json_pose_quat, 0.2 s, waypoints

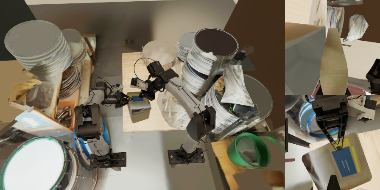R 294 23 229, 4 60 -80, 98 -16 -7, 0. L 309 87 161, 7 -96 -28, 10 -27 96, 20. Camera -146 31 964, 52 -2 -85, -5 -100 -1
{"right": {"position": [0.294, 0.023, 0.229], "rotation": [0.230, -0.730, -0.605, -0.217], "gripper": 0.000}, "left": {"position": [0.309, 0.087, 0.161], "rotation": [0.602, 0.796, 0.060, -0.003], "gripper": 0.020}}

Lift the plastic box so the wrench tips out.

{"right": {"position": [0.296, 0.021, 0.226], "rotation": [0.221, -0.738, -0.600, -0.215]}, "left": {"position": [0.303, 0.087, 0.168], "rotation": [0.609, 0.791, 0.053, 0.005], "gripper": 0.000}}
